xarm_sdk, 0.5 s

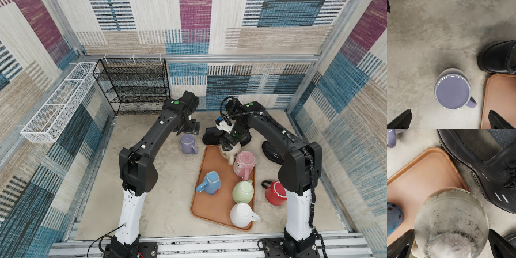R 405 -129 129, 9 10 -99, 65 -76 -1, 92. L 467 87 161, 35 -6 -94, -17 -99 0, 92. Camera -46 55 799, 63 -1 -77, -3 -100 -1
right.set_servo_cartesian([405.4, -129.0, 129.3, -179.3, -7.7, 40.3])
right.set_gripper_position(848)
left.set_servo_cartesian([466.7, 87.0, 160.7, -179.7, -20.5, -10.0])
left.set_gripper_position(846)

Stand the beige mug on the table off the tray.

right.set_servo_cartesian([402.0, -130.8, 170.3, -179.7, -8.6, 40.3])
right.set_gripper_position(470)
left.set_servo_cartesian([466.5, 87.2, 160.8, -179.7, -20.4, -10.0])
left.set_gripper_position(850)
